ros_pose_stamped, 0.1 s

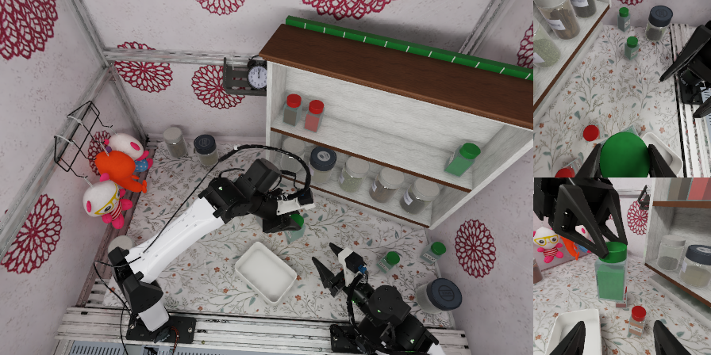R 167 -151 266, 76 64 -7, 65 -76 0, 57. L 241 -72 304, 4 -73 -68, -100 -6 0, 41. Camera -91 -3 982, 57 2 -82, 5 -100 1
right_pose: {position: {x: 0.1669, y: -0.1514, z: 0.2662}, orientation: {x: -0.687, y: -0.253, z: -0.640, w: 0.233}}
right_gripper: {position: 0.0574}
left_pose: {position: {x: 0.2415, y: -0.0721, z: 0.3042}, orientation: {x: 0.668, y: -0.628, z: 0.292, w: 0.274}}
left_gripper: {position: 0.0406}

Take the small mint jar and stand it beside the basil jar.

right_pose: {position: {x: 0.1701, y: -0.1444, z: 0.2698}, orientation: {x: -0.676, y: -0.246, z: -0.649, w: 0.245}}
right_gripper: {position: 0.0564}
left_pose: {position: {x: 0.2396, y: -0.0719, z: 0.3091}, orientation: {x: 0.661, y: -0.631, z: 0.296, w: 0.278}}
left_gripper: {position: 0.0279}
